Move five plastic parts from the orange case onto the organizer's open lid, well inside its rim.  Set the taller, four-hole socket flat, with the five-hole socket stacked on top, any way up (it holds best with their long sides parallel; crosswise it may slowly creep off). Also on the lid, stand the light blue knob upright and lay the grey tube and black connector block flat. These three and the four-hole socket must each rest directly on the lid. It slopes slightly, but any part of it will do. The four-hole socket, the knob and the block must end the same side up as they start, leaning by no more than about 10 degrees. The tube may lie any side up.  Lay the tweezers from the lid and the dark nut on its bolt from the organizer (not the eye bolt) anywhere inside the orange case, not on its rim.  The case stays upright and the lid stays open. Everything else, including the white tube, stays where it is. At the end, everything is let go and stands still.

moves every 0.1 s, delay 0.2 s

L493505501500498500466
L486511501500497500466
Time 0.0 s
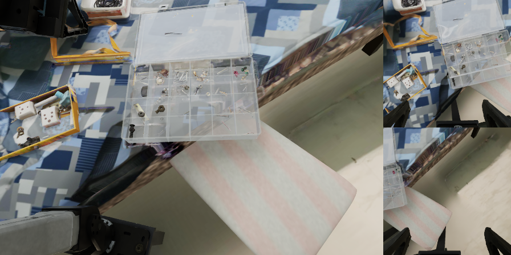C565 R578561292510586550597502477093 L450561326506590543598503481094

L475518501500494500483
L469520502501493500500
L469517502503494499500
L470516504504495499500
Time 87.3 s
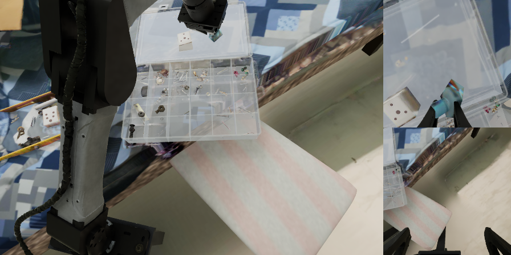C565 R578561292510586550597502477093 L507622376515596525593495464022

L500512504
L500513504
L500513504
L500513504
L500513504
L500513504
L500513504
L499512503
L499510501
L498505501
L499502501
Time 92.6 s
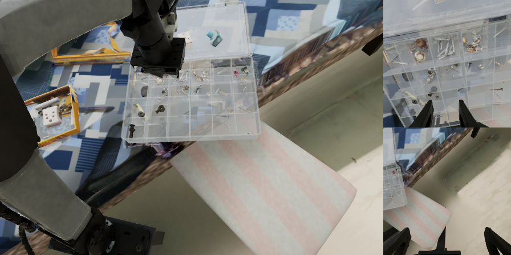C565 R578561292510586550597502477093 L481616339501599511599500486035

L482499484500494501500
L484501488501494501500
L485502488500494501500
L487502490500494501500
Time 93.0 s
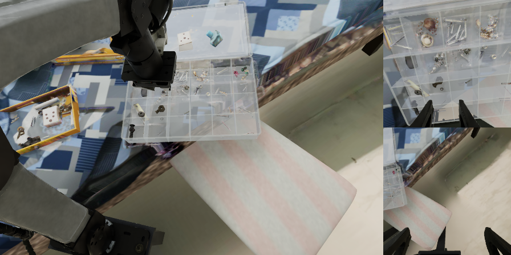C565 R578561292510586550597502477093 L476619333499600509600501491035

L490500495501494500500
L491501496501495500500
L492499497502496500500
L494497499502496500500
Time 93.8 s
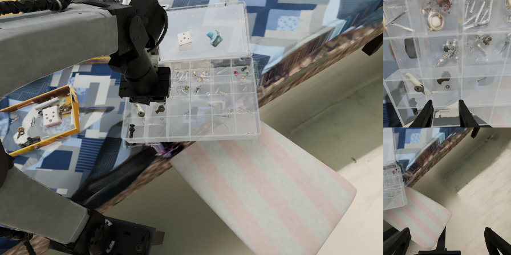C565 R578561292510586550597502477093 L472625328497600505600503498035

L495501500500497501500
L495500499
L495499499
L495500498
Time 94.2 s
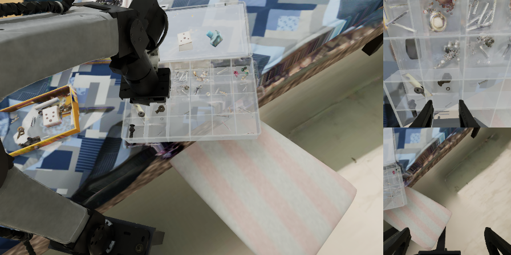C565 R578561292510586550597502477093 L472626329497600506600503500035

L495499498
L495499498
L495499498
L495499498
L495499498
L495499498
L496499498
L497499497
L499499497
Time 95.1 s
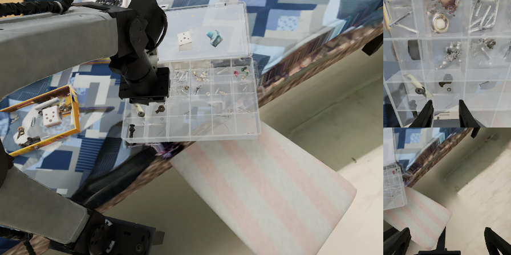C565 R578561292510586550597502477093 L471626329496600507600504501035

L499499498
L499499498
L499499498
L499499498
L499499498
L499499498
L500499498
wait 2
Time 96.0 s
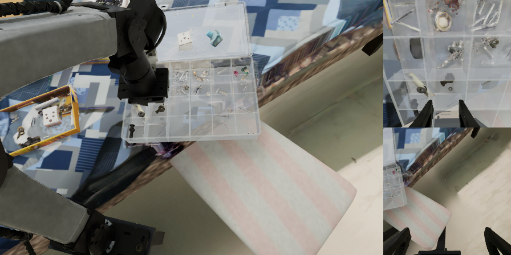C565 R578561292510586550597502477093 L470626329496600506600504502035

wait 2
L501502500501500499495
L501505500501500499495
L502505501501500499494
L503506504
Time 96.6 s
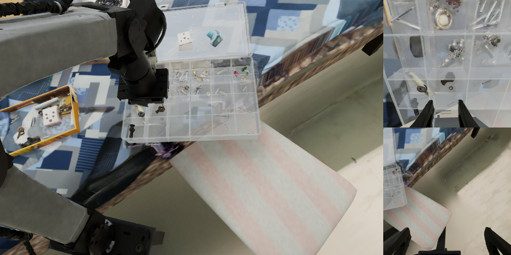C565 R578561292510586550597502477093 L470626328495600505600505502032

L504507505
L504508504
L504509504
L504510505
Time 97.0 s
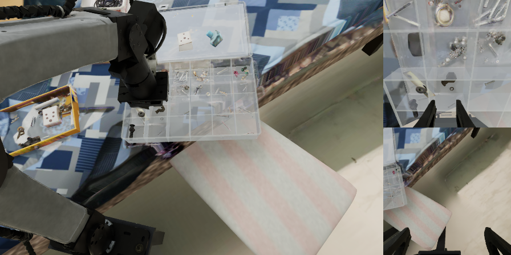C565 R578561292510586550597502477093 L470628327495600505600505502028

L504511504
L504512504
L504513504
L504511505
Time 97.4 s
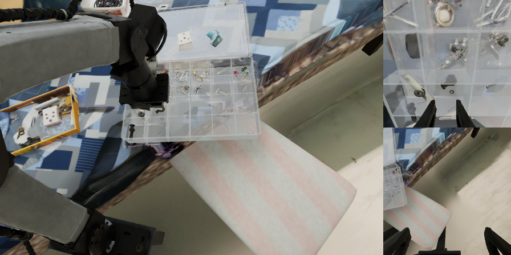C565 R578561292510586550597502477093 L470630327495600505600504502028

L504512504
L504512504
L504512504
L504512504
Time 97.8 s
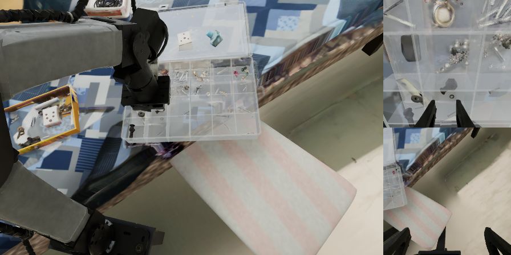C565 R578561292510586550597502477093 L470632328495600506600504502028

L504512504
L503511504
L503511503
L503510503
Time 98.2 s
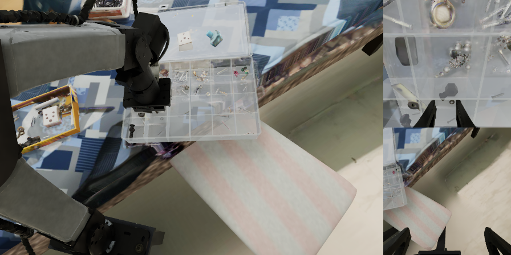C565 R578561292510586550597502477093 L470634328496600506600504502028

L503509502
L502508502
L502507501
L502506501
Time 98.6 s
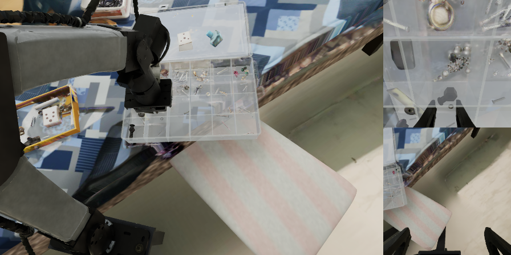C565 R578561292510586550597502477093 L471635329496600506600504502028

L502506501
L502506501
L502506501
L502506501
L502506501
L501505501
L500503500
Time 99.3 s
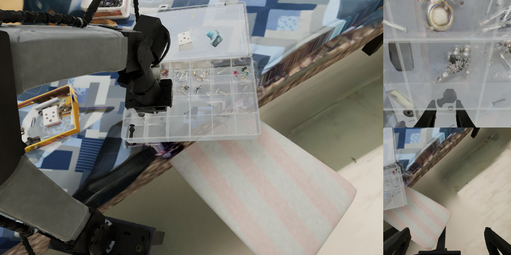C565 R578561292510586550597502477093 L471636329496600506600503502028

hold
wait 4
L500501500500500501495
L500501500500500501495
L500500500500500500491
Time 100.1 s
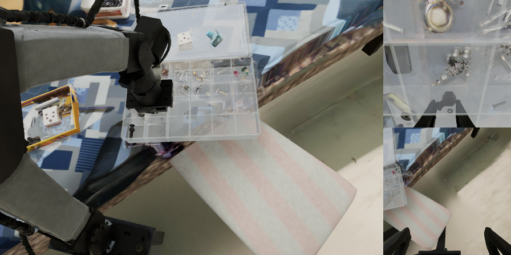C565 R578561292510586550597502477093 L471637329496600506600504503026

L501498501500500500491
L500498501500500500491
L500498501500500500495
L500498501500500500495
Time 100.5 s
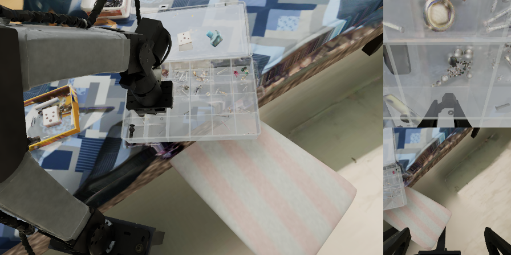C565 R578561292510586550597502477093 L471638329496600506600504502022

L501498501500500500495
L501498501500500500506
L501498501
L500498501
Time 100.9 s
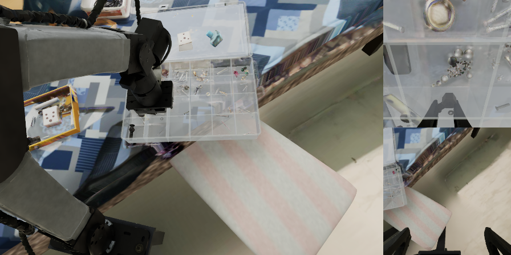C565 R578561292510586550597502477093 L471638329496600506600504502022

L500498501
L500498501
L501498501
L501498501
L500498501
L500498501
L500498501
L501498501
L501498501
L501498501
L500498501
L500498501
L501498501
L501498501
L501498501
L501498501
L501498501
L500498501
L500498501
L501498501
L501498501
L501489501
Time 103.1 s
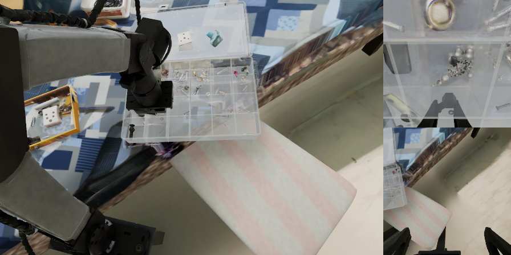C565 R578561292510586550597502477093 L470638329495600505600505502022

L501481500
L501468499
L501457498
L494446497503496499500
L487442496503493499500
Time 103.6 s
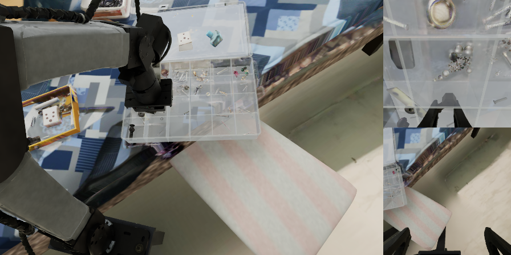C565 R578561292510586550597502477093 L470636328495600503600505502022

L473453492502491499500
L461466489500491500500
L455476486499491500500
L470483489500496500500
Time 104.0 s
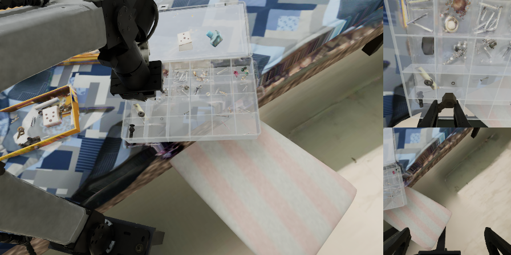C565 R578561292510586550597502477093 L466620329495600506600504508022

L471487489501499499500
L467490490501500499500
L459491488501498499500
L470493490
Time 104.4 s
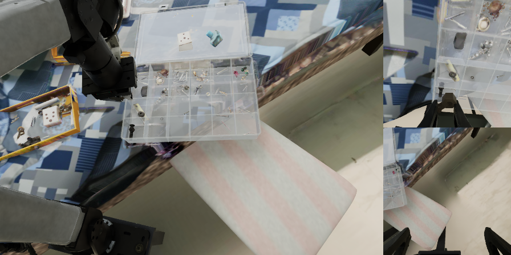C565 R578561292510586550597502477093 L454616327494600504598505517022

L473494489
L470495490502502498500
L463496489502500498500
L460496489502499499500
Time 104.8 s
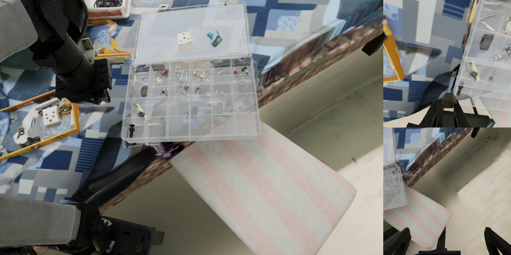C565 R578561292510586550597502477093 L442615325494600503598505521022

L462498490502501499500
L470498491502502498500
L469501492503501498500
L468504493503501498500
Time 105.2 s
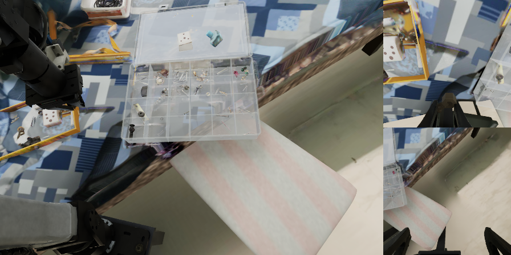C565 R578561292510586550597502477093 L427615323493600503596506527022

L477505495503501498500
L478510497503501498500
L478514498502500498500
L483512500502500498500
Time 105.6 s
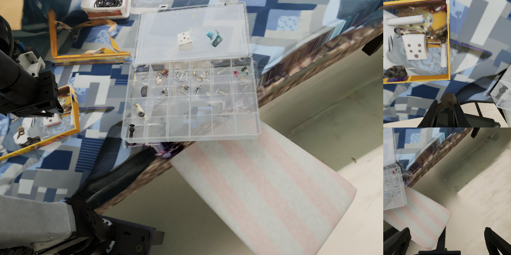C565 R578561292510586550597502477093 L417615320493600503595506531022

L483515500503499498500
L487515502504500499500
L488514502504499499500
L491515502504499499500
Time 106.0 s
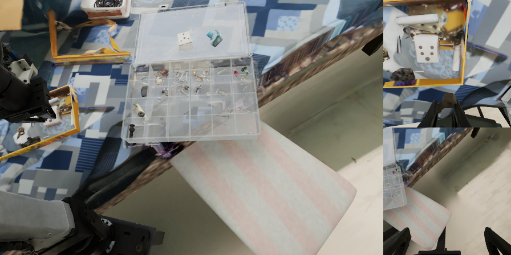C565 R578561292510586550597502477093 L410619319494600501594506533022

L494513504504499499500
L495513503504499499500
L496511503503499499500
L498510503503499499500
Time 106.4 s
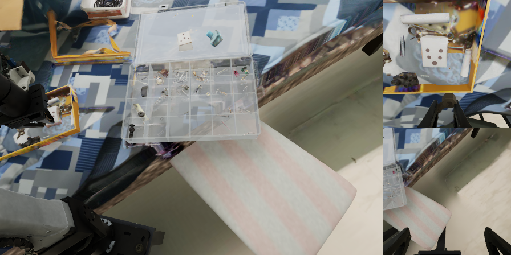C565 R578561292510586550597502477093 L407623318493600501593506536022

L499510503503500499500
L500511502503499499500
L500509502503499499500
L500508502503499499500
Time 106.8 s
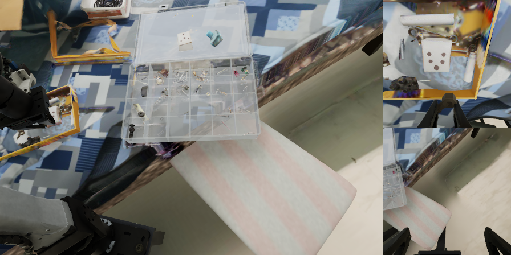C565 R578561292510586550597502477093 L406625319493600502593506537022

L499507503503499499500
L500506502503499499500
L500505501503499498500
L501503501503499498500
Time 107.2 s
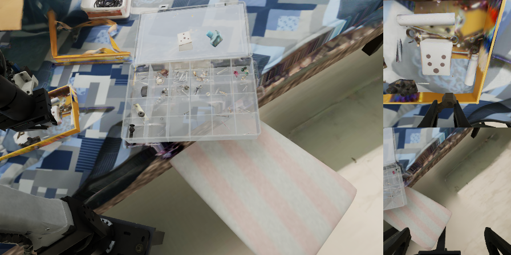C565 R578561292510586550597502477093 L405627319493600502593506537022

L501503501503499498500
L502503502503499498500
L502502502503499498500
L502502501503499498500
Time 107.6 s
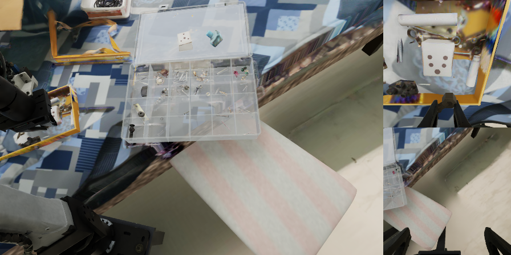C565 R578561292510586550597502477093 L405628319493600502592506538022

L502503501503499498500
L503503501503500498500
L503502501503500498500
L503502501503500498500
L502502502503500498500
L502502502503500498500
L502502502503499498500
L502502502503499498500
L502502502503500498500
L502502502503500498500
L502502502503500498500
L502502502503500498500
L502502502503499498500
L502501501
hold
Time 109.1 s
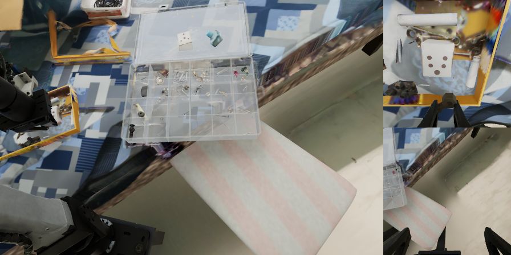C565 R578561292510586550597502477093 L405628319494600503592505538022

hold
hold
hold
hold
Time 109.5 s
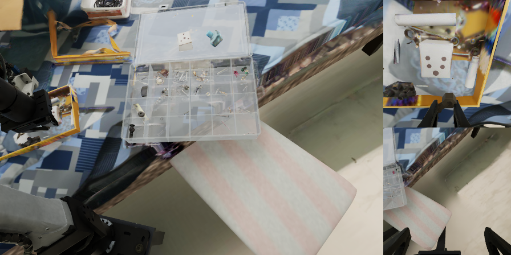C565 R578561292510586550597502477093 L405628319495600503592504538022

hold
L500498501
L500498501
L500501501
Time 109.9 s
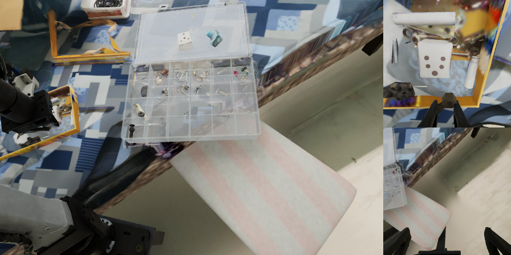C565 R578561292510586550597502477093 L406629319495600504592503538022

L501504501
L501505501
L501506502
L500507503
L501508502
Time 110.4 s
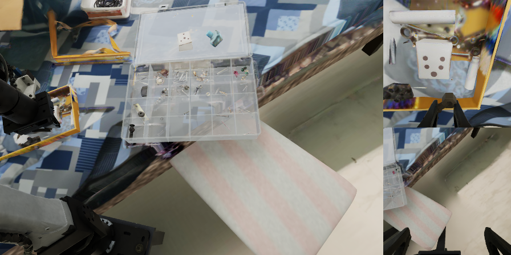C565 R578561292510586550597502477093 L406630319495600504592503538022

L501510501
L501511501
L501511501
L501513501
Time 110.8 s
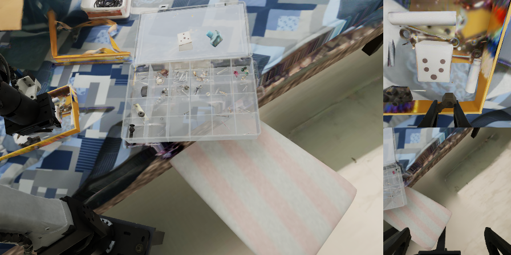C565 R578561292510586550597502477093 L406631319494600506592503539022

L502514501
L502513500
L502513501
L501513501
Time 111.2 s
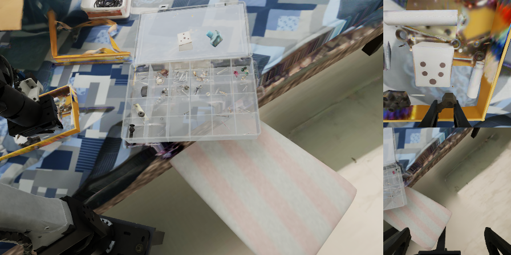C565 R578561292510586550597502477093 L406633319494600506592503539022

L501513501
L502514500
L502514500
L502513500
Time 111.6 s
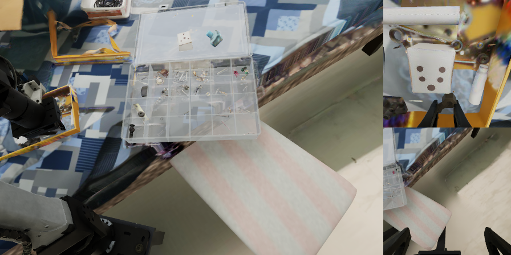C565 R578561292510586550597502477093 L406636319494600506592503539022

L502513501
L502514500
L502513499
L500500500500500500500
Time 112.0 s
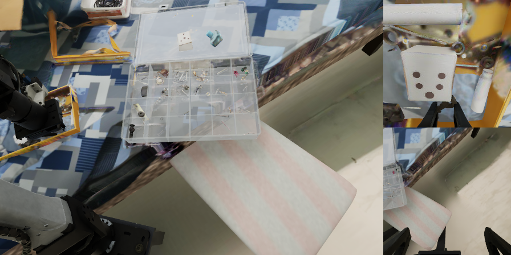C565 R578561292510586550597502477093 L405638319494600506592503539022

L500500500
L500499500
hold
L499499501500500500514
L499499501501500500511
L499499501500500501506
hold
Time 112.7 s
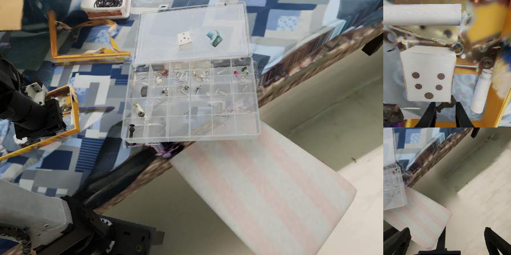C565 R578561292510586550597502477093 L406638319494600507592503539030

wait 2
L499490501
L499480501
L496465500501500501500
L492452500502500502500
L481455495503499502500
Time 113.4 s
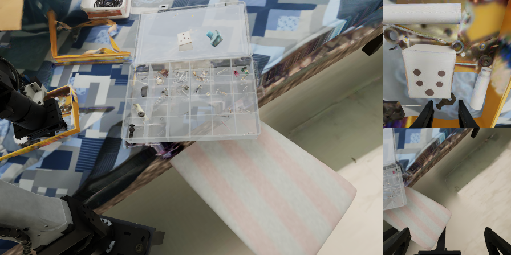C565 R578561292510586550597502477093 L406637319495600506592503539033

L473465487
L480482486
L482492487499503499500
L483497491500504499500
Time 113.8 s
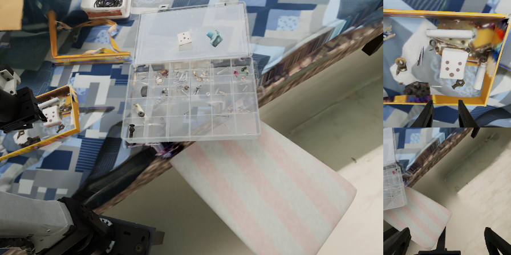C565 R578561292510586550597502477093 L398623319491599511590504543033

L483497494501504500500
L482500496501503500500
L485502499501504500500
L485504500501504500500
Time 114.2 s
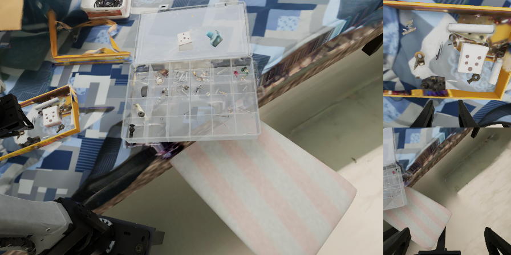C565 R578561292510586550597502477093 L393622314491599511590504544033

L487504502501503500500
L489504504501503500500
L490505505502503500500
L490506505502503500500
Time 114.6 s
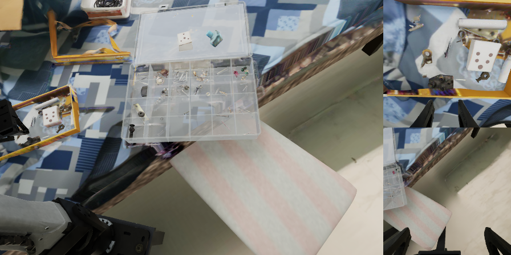C565 R578561292510586550597502477093 L390623312492599510590503543033

L491506504
L494507504
L496508504501502500500
L497508503
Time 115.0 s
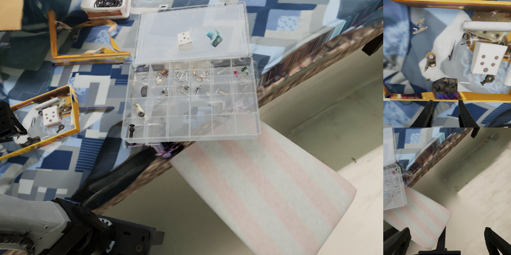C565 R578561292510586550597502477093 L388625312491599511590503542033

L499508502
L500508501
L501508500
L501508500
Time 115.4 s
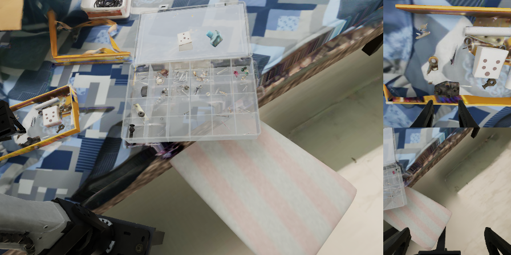C565 R578561292510586550597502477093 L387625313489599513591504542033

L501507500
L501507500
L501507500
L501507500
L501507500
L501506500
L500503500
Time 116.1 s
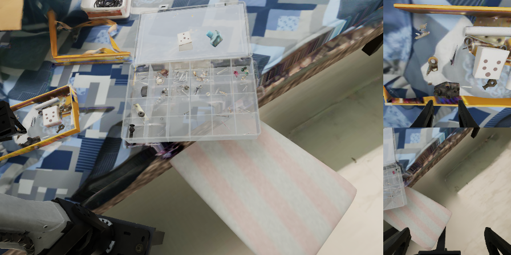C565 R578561292510586550597502477093 L387625313490599512591504542033

hold
hold
L501508499500500500523
L502514498500499500523
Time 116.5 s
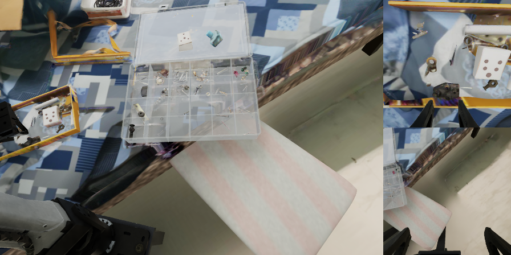C565 R578561292510586550597502477093 L387626313491599512591503541033

L502514498500499499512
L500513499
L498511501
L499511500
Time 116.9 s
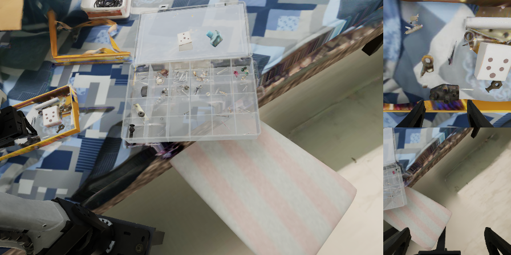C565 R578561292510586550597502477093 L388630312492599512591503541055

L500509500
L500508500
L499508501
L499509500
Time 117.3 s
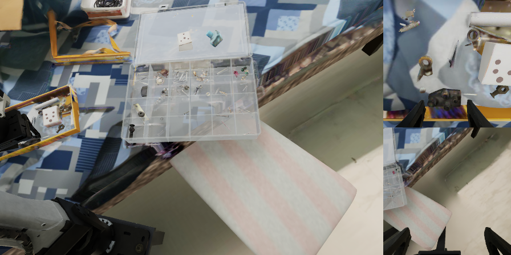C565 R578561292510586550597502477093 L388633312492599512591503542055

L500509500
L500507500
L500505500
L500503499
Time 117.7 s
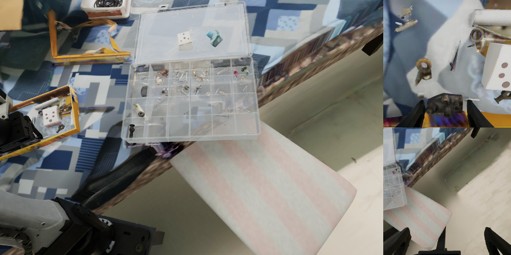C565 R578561292510586550597502477093 L388635312491599512591503542055

L501502499
L501502499
L501502498
L501502498
